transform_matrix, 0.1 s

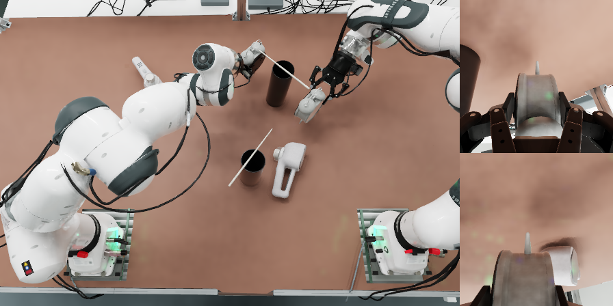R 472 -277 133, -62 49 -61, -68 -73 10, 59. L 617 -9 134, 49 -35 -80, 69 72 11, 60. Camera -41 36 1041, 32 1 -95, -1 -100 -2
right matrix: 0.399 -0.678 -0.617 0.472 -0.475 -0.729 0.493 -0.277 -0.784 0.096 -0.613 0.133; gripper: 0.059
left matrix: -0.535 0.686 0.493 0.617 0.601 0.719 -0.349 -0.009 -0.594 0.110 -0.797 0.134; gripper: 0.060

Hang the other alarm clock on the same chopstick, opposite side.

right matrix: 0.400 -0.678 -0.617 0.470 -0.474 -0.729 0.494 -0.278 -0.785 0.095 -0.613 0.134; gripper: 0.019
left matrix: -0.532 0.688 0.494 0.616 0.601 0.718 -0.352 -0.010 -0.597 0.110 -0.795 0.136; gripper: 0.019
